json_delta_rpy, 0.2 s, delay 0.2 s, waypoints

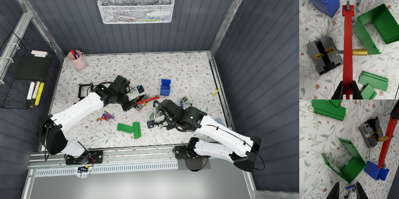R 152 -135 184, 41 31 -86, 84 24 48, 26. L 248 9 162, 17 -51 -85, -92 -38 5, 14. Camera -146 -48 965, 46 -3 -89, -5 -100 0

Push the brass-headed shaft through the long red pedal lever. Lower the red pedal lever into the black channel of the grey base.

{"right": {"position": {"x": 24.7, "y": -6.3, "z": 10.0}, "rotation": {"roll": 8.2, "pitch": 6.3, "yaw": -18.0}}, "left": {"position": {"x": 50.5, "y": 7.3, "z": -60.0}, "rotation": {"roll": -2.0, "pitch": -4.1, "yaw": 23.8}, "grip": 0.00}}
